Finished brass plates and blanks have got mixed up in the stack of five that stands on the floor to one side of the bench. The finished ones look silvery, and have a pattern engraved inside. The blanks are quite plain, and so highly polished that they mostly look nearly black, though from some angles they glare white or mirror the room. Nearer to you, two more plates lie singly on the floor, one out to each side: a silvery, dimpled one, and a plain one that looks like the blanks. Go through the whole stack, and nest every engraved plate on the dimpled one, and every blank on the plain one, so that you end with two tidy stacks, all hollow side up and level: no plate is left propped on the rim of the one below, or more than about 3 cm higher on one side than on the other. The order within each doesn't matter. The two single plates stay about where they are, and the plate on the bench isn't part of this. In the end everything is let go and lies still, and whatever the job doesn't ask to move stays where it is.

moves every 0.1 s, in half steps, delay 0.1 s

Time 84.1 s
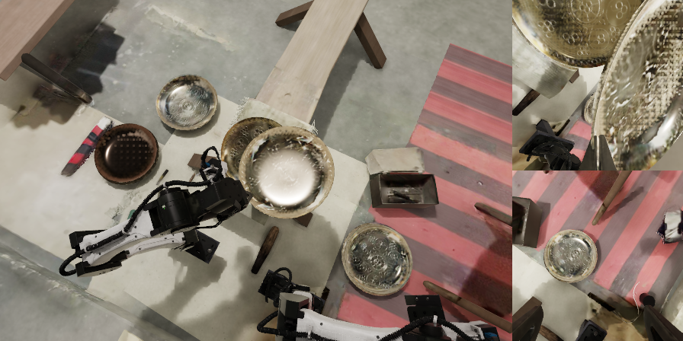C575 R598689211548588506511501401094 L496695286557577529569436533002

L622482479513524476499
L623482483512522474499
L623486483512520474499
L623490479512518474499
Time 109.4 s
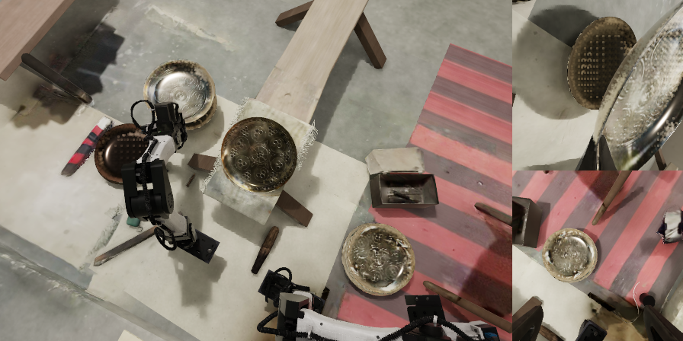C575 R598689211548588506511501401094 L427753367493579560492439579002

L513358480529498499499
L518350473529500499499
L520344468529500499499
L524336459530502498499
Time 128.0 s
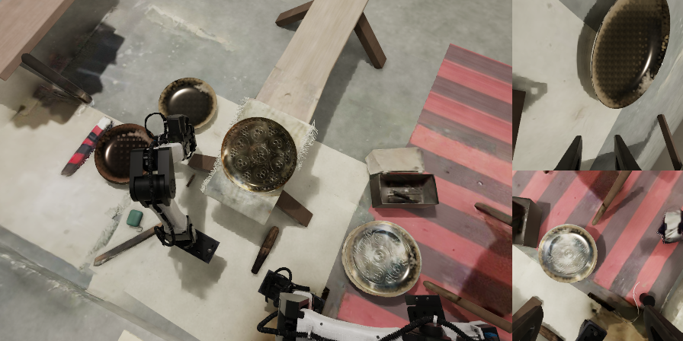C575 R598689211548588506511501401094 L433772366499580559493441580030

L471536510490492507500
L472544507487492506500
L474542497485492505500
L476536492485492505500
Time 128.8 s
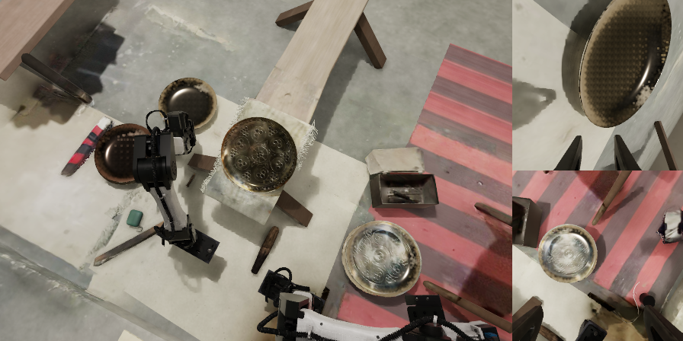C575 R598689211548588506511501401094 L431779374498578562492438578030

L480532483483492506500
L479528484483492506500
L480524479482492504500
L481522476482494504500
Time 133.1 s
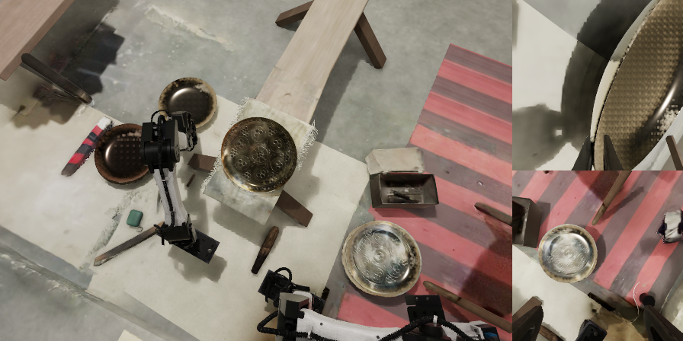C575 R598689211548588506511501401094 L428797381496580559492441580008

L479508486487492506500
L483508484487492504500
L483508484487492504500
L482478504500492504497
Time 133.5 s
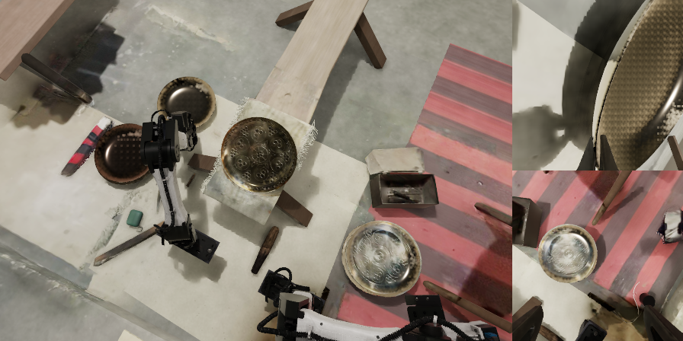C575 R598689211548588506511501401094 L428797381496580559492441580004

L483450524511494504497
L479430538519492506497
L477408552526492507497
L476410550524492508497
L476410550523492506497
L478412549523492506497
L476412550523492506497
L476412550523492506497
L476410550524492508497
L476412550523492506497
L476410550523492506497
L476412550523492506497
L476412550523492506497
L476410550524492508497
L476410550524492508497
L472382556526492507497
L462314566529492508497
L450248570529492508497
L453256575533492508497
L460288581538494510497
L468312574538498510497
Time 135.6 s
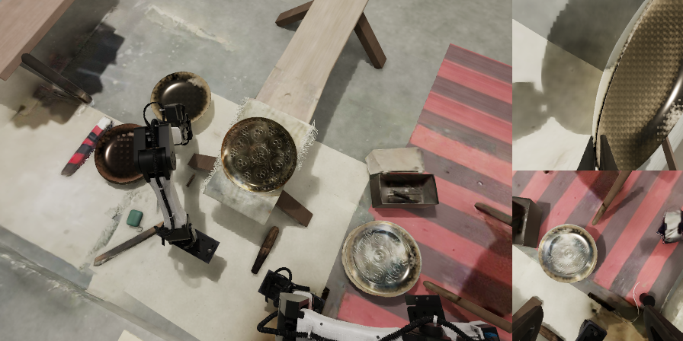C575 R598689211548588506511501401094 L425782383495581559490441580004

L479362547527500509497
L483382533520500508497
L481386538522498509497
L480380546527498509497
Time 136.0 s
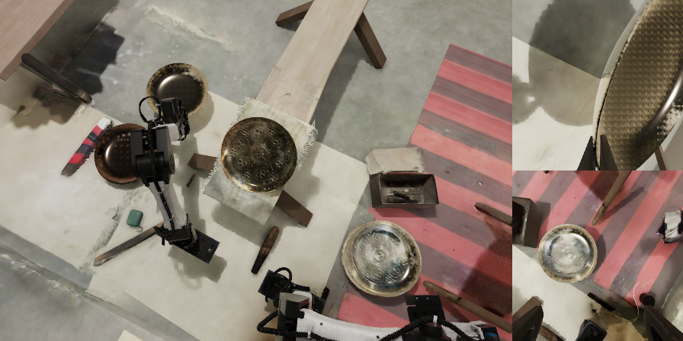C575 R598689211548588506511501401094 L424777384494580560490440579004

L480374555531498509497
L479370557534498510497
L479370560534498510497
L478370558534498510497
L478370558534498510497
L464370549534494510497
L427370523534484510497
L377372481533470513497
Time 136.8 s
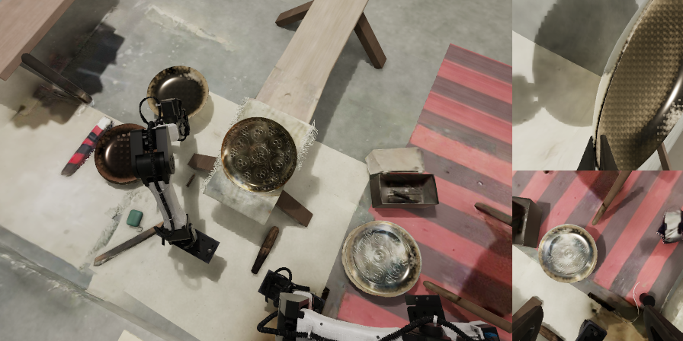C575 R598689211548588506511501401094 L423778383495581558490442581004

L330378428531452513497
L304388386530440516497
L306396362531432518497
L328402358533432521497
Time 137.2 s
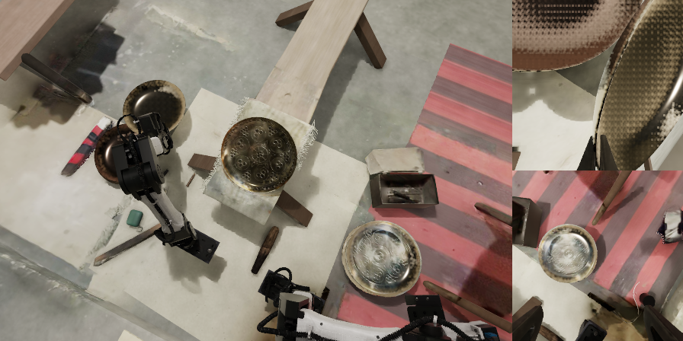C575 R598689211548588506511501401094 L406776367486583554475444579004

L360406373532438524497
L393408406531450527497
L419406454532466529497
L439404504532482529497
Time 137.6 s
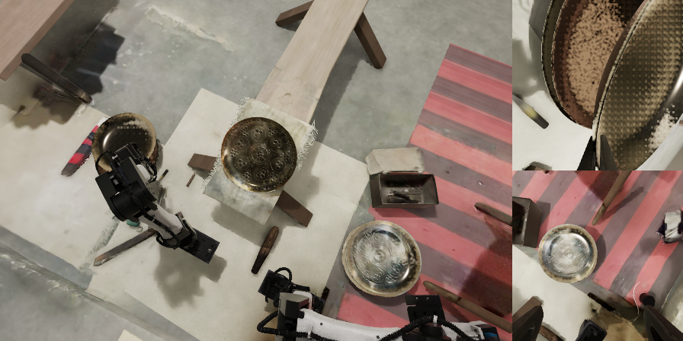C575 R598689211548588506511501401094 L387777333468584543448446566004

L446404536532490529497
L449406546530494530497
L453408544530494528497
L455410540527494527497
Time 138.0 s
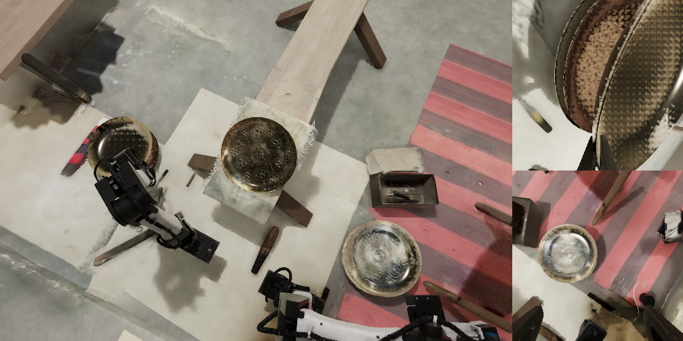C575 R598689211548588506511501401094 L386776331465583544447444563004

L456412538527494527497
L456414538526494525497
L456414538526494525497
L456414538526494525497
L458414537526494525497
L459434534522494522497
L463458530519494520497
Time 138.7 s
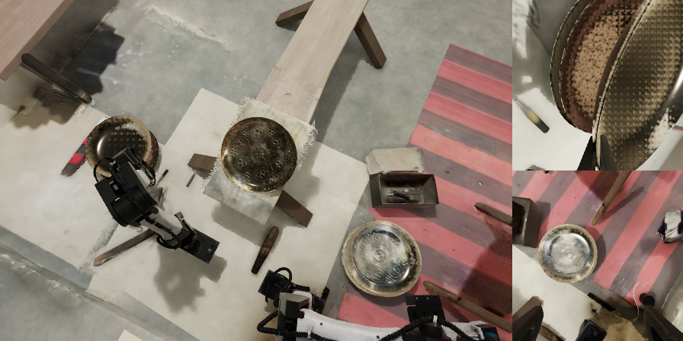C575 R598689211548588506511501401094 L385775332464581545448442562004

L465486524516494519497
L467512519513492518497
L470526513511492517497
L471526510510492515497
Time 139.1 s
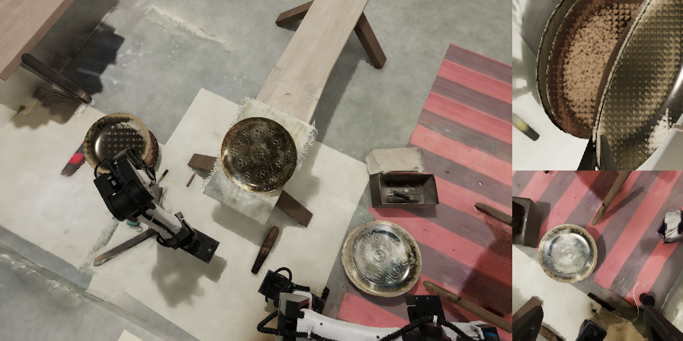C575 R598689211548588506511501401094 L384778333462579548449439561004

L465506515512492519497
L459488525517492521497
L457476530518492522497
L459476530518492522497
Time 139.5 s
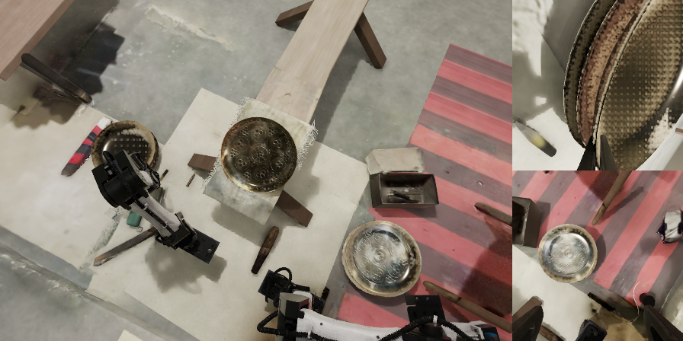C575 R598689211548588506511501401094 L385787332463581545448442562004

L465482520513492518497
L470488513509492513497
L480492501503492510497
L487496496499494507497
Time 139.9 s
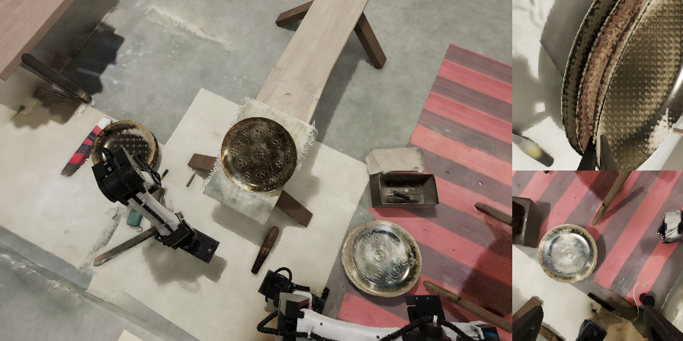C575 R598689211548588506511501401094 L384790332462580546448440561004

L486490498499494507497
L489494492496494506497
L494498487495494503497
L496502482492494502497
L498504479491494500497
L502506477489494501497
L504508473487494497497
L509510469485494496497
L511514463484494495497
L512514465484494495497
L511514463484494495497
L512514465484494495497
L512514465484494495497
L512514465484496495497
L512514465484494495497
L512514465484496495497
L512514465484496495497
L512514465482496496497
L531530446475496486514
L550548430466498477511
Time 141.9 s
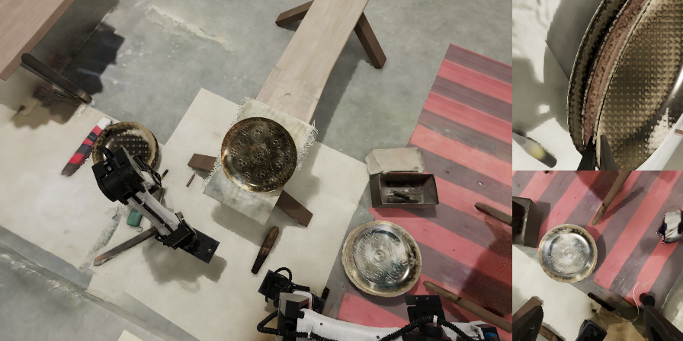C575 R598689211548588506511501401094 L385790332462581546448441561005

L549548428466496477508
L555552421462496474505
L554550419462496474505
L558540415462496474510
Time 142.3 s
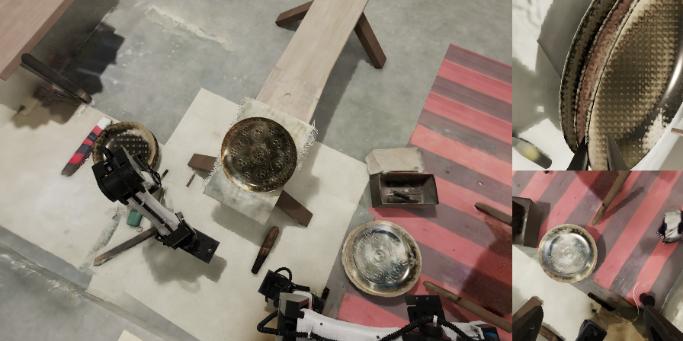C575 R598689211548588506511501401094 L384789332461579547448439560018

L563532408462496474507
L572518397462496474508
L577510390462496474505
L568490403467498479515
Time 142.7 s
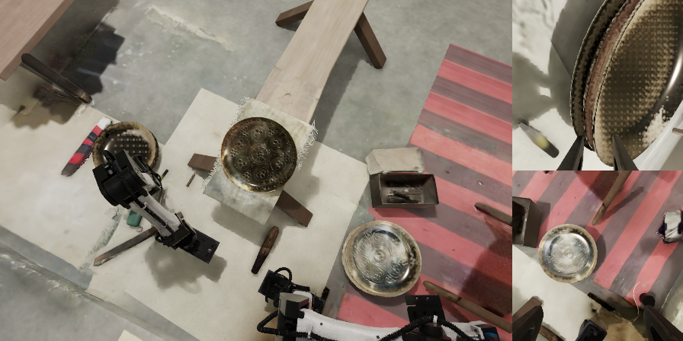C575 R598689211548588506511501401094 L386787329462581546447441561028

L559476417473498482513
L549462433479498486534
L543458443483498488527
L539464449482498487533
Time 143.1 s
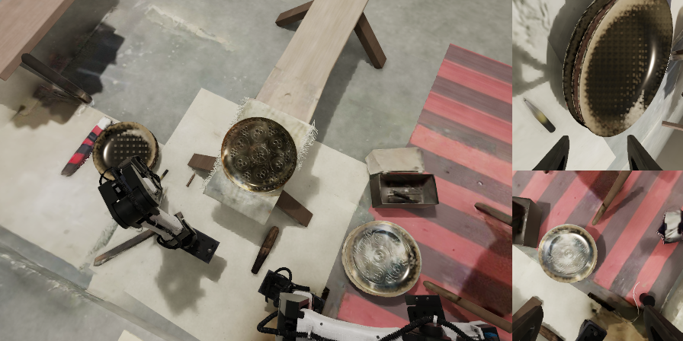C575 R598689211548588506511501401094 L387773328459576550450435558061

L538476450479500486519
L541494448475500481517
L538502452474500479507
L536510455474500479505
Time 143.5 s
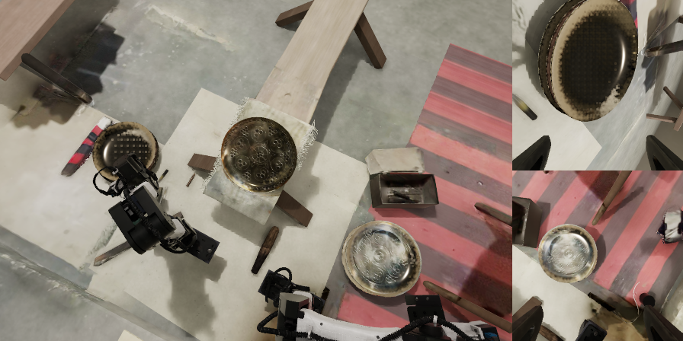C575 R598689211548588506511501401094 L387761328455571554453430554091

L536518455474500479500
L538532454471500479500
L536538455472500480500
L534538456474500479500
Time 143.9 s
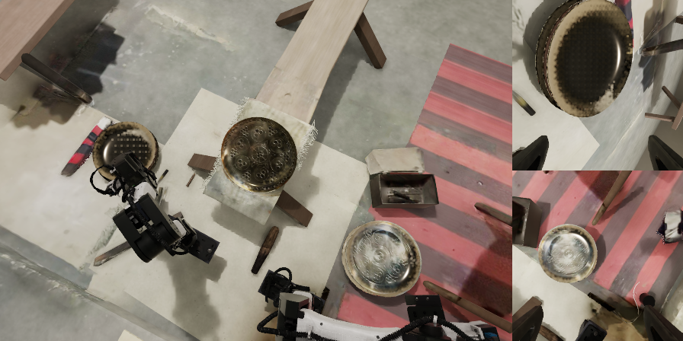C575 R598689211548588506511501401094 L387758328456571554453430554093

L533536459475500481500
L531536460476500483500
L532534462478500482500
L530534462478500482500
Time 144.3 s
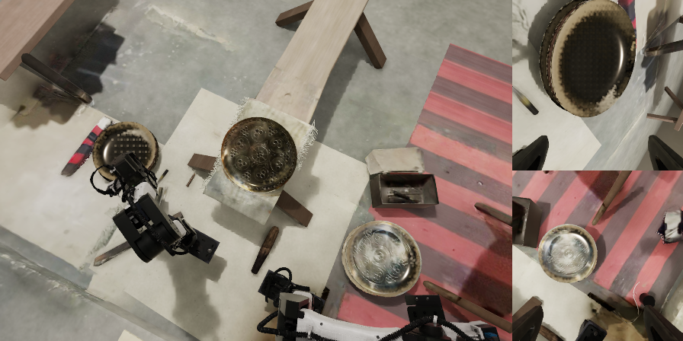C575 R598689211548588506511501401094 L388758328456572553452431555093

L530534462478500482500
L530534462478500482500
L530534462478500482500
L530534462478500482500
L530532462479500484500
L529532463479500484500
L526532467481500485500
